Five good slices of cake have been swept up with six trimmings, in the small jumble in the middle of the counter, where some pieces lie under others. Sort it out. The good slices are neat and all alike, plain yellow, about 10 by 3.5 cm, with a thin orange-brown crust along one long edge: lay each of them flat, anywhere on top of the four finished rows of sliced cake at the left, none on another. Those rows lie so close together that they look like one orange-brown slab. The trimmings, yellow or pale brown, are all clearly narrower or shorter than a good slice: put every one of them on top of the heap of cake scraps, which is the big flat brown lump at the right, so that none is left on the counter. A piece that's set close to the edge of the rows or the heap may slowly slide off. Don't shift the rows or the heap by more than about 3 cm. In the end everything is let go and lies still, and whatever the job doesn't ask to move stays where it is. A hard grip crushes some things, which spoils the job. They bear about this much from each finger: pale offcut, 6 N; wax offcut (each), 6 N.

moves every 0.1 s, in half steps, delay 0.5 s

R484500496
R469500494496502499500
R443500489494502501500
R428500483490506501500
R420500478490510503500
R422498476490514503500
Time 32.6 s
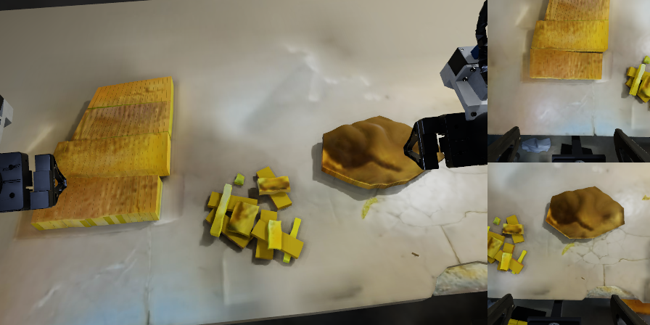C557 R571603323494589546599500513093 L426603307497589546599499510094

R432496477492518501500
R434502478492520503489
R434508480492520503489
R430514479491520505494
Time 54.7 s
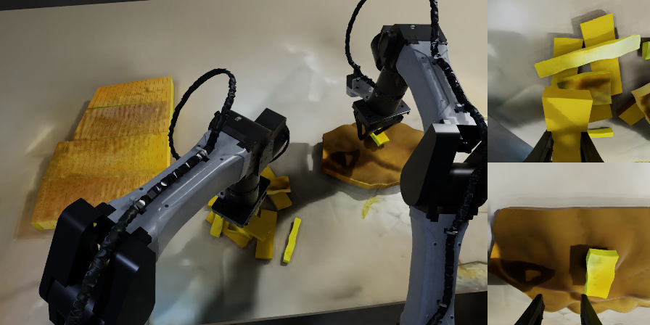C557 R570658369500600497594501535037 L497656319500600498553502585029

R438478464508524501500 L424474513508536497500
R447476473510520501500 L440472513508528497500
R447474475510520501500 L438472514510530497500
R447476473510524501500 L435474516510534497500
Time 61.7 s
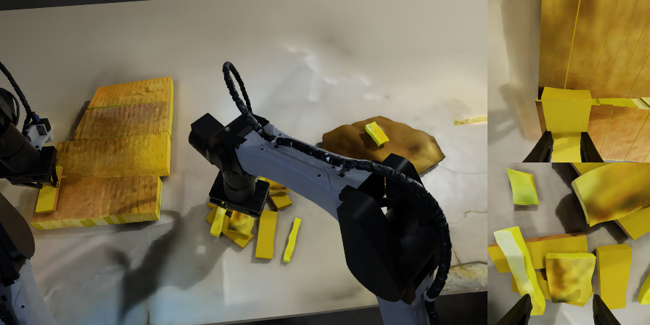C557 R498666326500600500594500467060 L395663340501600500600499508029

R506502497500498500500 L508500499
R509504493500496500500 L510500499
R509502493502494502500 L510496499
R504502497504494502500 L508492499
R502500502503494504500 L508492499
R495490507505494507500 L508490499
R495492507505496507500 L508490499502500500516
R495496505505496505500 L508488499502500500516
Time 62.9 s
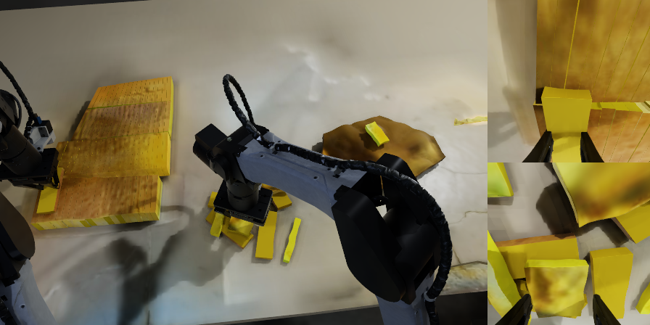C557 R500671324502600498595498468060 L395665340501600499600499508036

R495492507503498504500 L506482503
R497492506 L506482503
R497492506 L506482503
R499492504 L506484503
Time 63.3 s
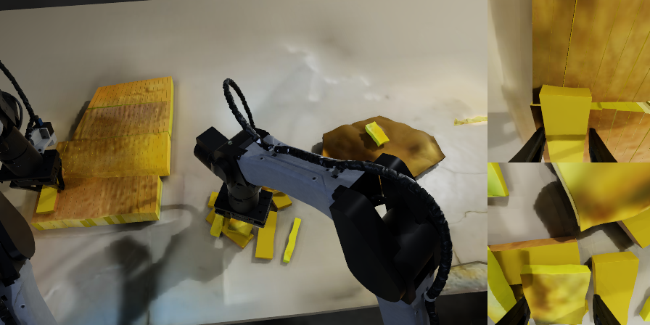C557 R500673323502600498595498468060 L395665339501600499600499508045

R499490504 L504482502
R499490504 L504482502
R499490504 L504482502
R499490504 L504484502
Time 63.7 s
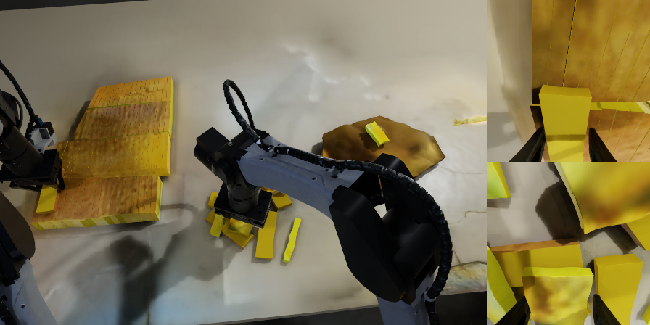C557 R500673324501600499595499468060 L395665339501600499600499508045

R499490504 L504482502
R499490504 L504484502
R498490504 L502484502
R498490502 L502484502
R498490502 L502484502
R498490502 L502484502
R498492502 L502484502
R498490502 L502484502
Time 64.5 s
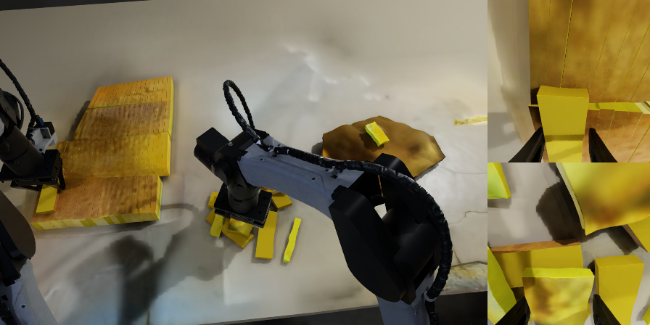C557 R500673324501600499595499469060 L395665339501600499600499507045

R498490502 L502484500
R498490502 L502484502
R498490502 L502484500
R498490502 L502484500
R498492502 L500484500
R498494500 L500484500
L500484500
L500484500
L500484500
L500484500
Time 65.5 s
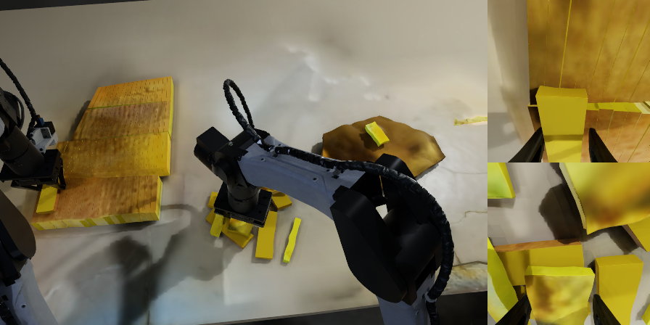C557 R500672324500600500595500470060 L396665340501600499600499507045

L500486500
L500490500
hold
hold
hold
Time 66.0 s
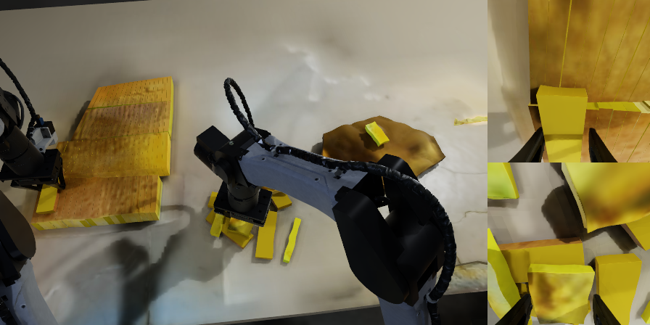C557 R500672324500600500595500470060 L395665340501600499600499507045

hold
R500500500500500500489 L500486502
R500500500500500500489 L500470502
R500500500500500500494 L518454498
